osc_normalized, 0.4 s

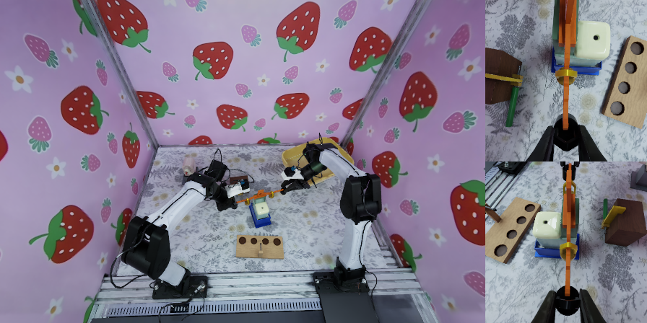R 347 -129 155, -21 73 -64, 96 29 1, 23. L 281 102 150, 12 -48 -87, -96 -28 2, 23. Camera -128 76 911, 64 -2 -77, -3 -100 0

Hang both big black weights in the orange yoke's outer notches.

[-0.029, 0.022, 0.005, 0.000, 0.000, 0.000, 0.73, 0.012, -0.022, -0.004, 0.000, 0.000, 0.000, 0.74]
